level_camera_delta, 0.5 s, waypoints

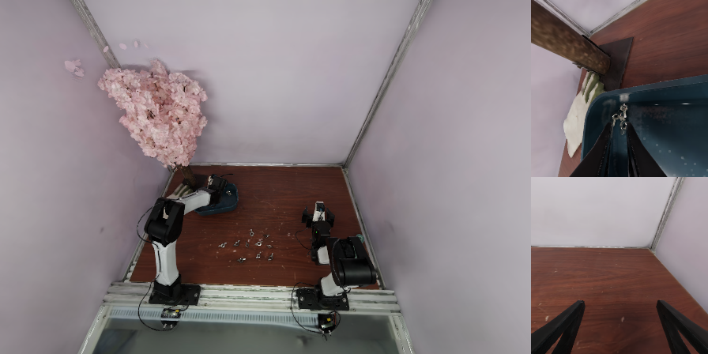R 245 820 456, 16 22 96, 99 -7 -15, 93. L -349 865 584, -56 64 53, 80 58 14, 19. Camera 930, -1 77 63, 100 1 0

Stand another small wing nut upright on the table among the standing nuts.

R500500500500500500499 L479538525504495494494
